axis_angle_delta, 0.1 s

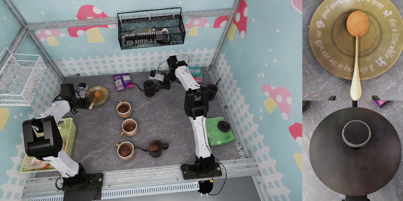R 508 -130 102, 11 60 -80, 98 -21 -2, 17. L 440 321 93, 56 -12 -82, -24 -97 -1, 35. Camera -137 -48 933, 55 -3 -84, -8 -100 -2

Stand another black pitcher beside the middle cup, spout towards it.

right position: 0.2 0.5 1.3; rotation: 0.81 -0.54 0.21 2.5; gripper: 0.0
left position: 0.0 0.0 0.0; gripper: 3.6
